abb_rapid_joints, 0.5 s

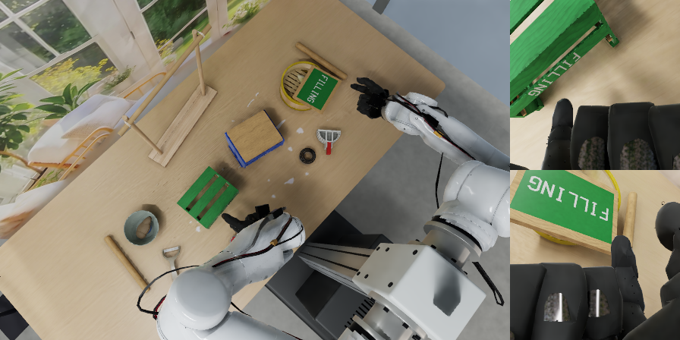R joints -132 -53 114 -122 106 12 -59, 354 -449 168, 95 -31 6, -7 -2 100, 26, tips -6 -134 177, 0 -180 182, 3 -140 115, 13 -136 104, 23 -130 90. L joints -6 -74 50 -117 143 -59 16, 373 115 118, 97 13 -21, -20 -7 -98, 60, tips -45 117 185, -43 198 187, -9 137 114, 2 136 103, 13 133 91. Camera 287 129 1130, 12 -16 -98, -75 -66 1
T_ROB_R: MoveAbsJ [-131.6,-53.4,113.7,-122.5,106.4,12.3,-59.1], vmax, fine, tool0;
T_ROB_R: g_MoveTo 25.7;
T_ROB_R: Set_thumb [-5.7,-134.3,176.9];
T_ROB_R: Set_index [0.2,-180.0,181.8];
T_ROB_R: Set_middle [3.4,-139.5,114.5];
T_ROB_R: Set_ring [12.7,-136.3,103.7];
T_ROB_R: Set_little [22.7,-130.2,90.5];
T_ROB_L: MoveAbsJ [-5.9,-74.4,50.2,-116.9,143.0,-59.1,16.4], vmax, fine, tool0;
T_ROB_L: g_MoveTo 60.1;
T_ROB_L: Set_thumb [-45.2,117.2,184.8];
T_ROB_L: Set_index [-43.4,198.1,186.7];
T_ROB_L: Set_middle [-8.7,136.8,113.8];
T_ROB_L: Set_ring [2.0,135.7,103.1];
T_ROB_L: Set_little [12.9,132.6,90.6];

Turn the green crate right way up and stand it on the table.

T_ROB_R: g_MoveTo 29.2;
T_ROB_R: Set_thumb [-5.0,-134.8,176.7];
T_ROB_R: Set_index [0.6,-179.2,181.5];
T_ROB_R: Set_ring [12.8,-136.3,103.7];
T_ROB_R: Set_little [22.6,-130.2,90.4];
T_ROB_L: MoveAbsJ [-6.1,-79.8,54.9,-114.2,138.2,-59.4,9.9], vmax, fine, tool0;
T_ROB_L: g_MoveTo 62.8;
